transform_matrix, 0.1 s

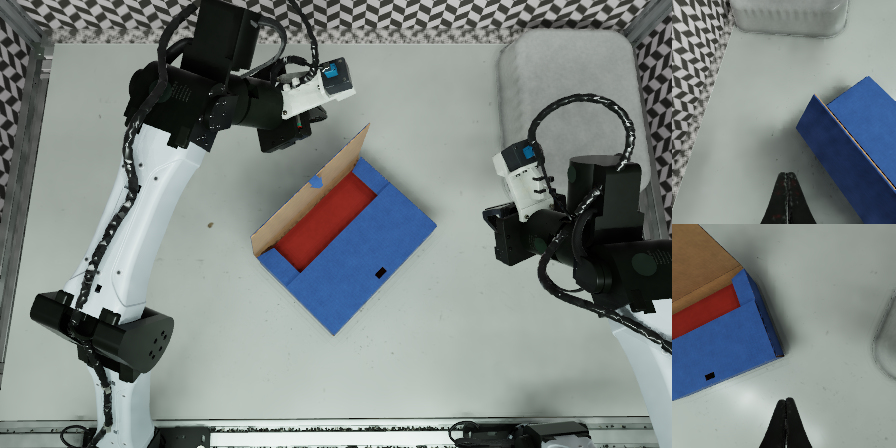R 335 -219 184, 44 36 -82, 39 -90 -19, 0. L 465 23 239, 23 -64 -73, -97 -20 -14, 0. Camera 155 7 851, 25 -1 -97, -1 -100 1
right matrix: 0.807 0.392 0.441 0.335 0.238 -0.900 0.365 -0.219 0.540 -0.190 -0.820 0.184; gripper: 0.000
left matrix: 0.057 -0.971 0.233 0.465 -0.741 -0.197 -0.642 0.023 0.669 -0.136 -0.731 0.239; gripper: 0.000

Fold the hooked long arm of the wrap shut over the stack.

right matrix: 0.807 0.393 0.441 0.335 0.239 -0.900 0.366 -0.219 0.541 -0.190 -0.819 0.184
left matrix: 0.064 -0.993 0.098 0.434 -0.822 -0.108 -0.559 0.049 0.566 -0.045 -0.823 0.207
